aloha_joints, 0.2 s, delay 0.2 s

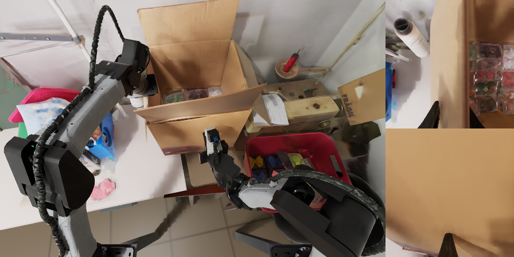R joints 47 120 42 64 27 6, 384 -14 257, 92 32 -21, 33 -95 0, 0. L joints -14 125 114 -48 -7 -21, 538 198 329, 53 0 -85, 14 -99 8, 30. Camera 112 30 850, 45 0 -89, 0 -100 0
[-0.241, 2.184, 1.998, -0.840, -0.130, -0.373, 0.33, 0.816, 2.090, 0.730, 1.121, 0.469, 0.109, 0.00]

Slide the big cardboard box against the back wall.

[-0.232, 2.349, 2.297, -1.028, -0.137, -0.393, 0.33, 0.716, 2.170, 0.896, 1.027, 0.352, 0.075, 0.01]
